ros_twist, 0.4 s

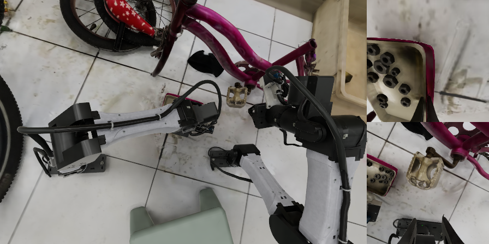R 149 -304 246, 44 1 -90, 15 -99 7, 31. L 152 -88 68, 20 -9 -98, -94 27 -22, 3. Camera 3 0 721, 22 -14 -97, -3 -99 13

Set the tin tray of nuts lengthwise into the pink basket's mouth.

right_twist: {linear: {x: 0.000, y: 0.000, z: 0.000}, angular: {x: 0.00, y: 0.00, z: 0.00}}
right_gripper: {position: 0.031}
left_twist: {linear: {x: 0.001, y: -0.001, z: -0.007}, angular: {x: 0.04, y: -0.01, z: -0.01}}
left_gripper: {position: 0.000}
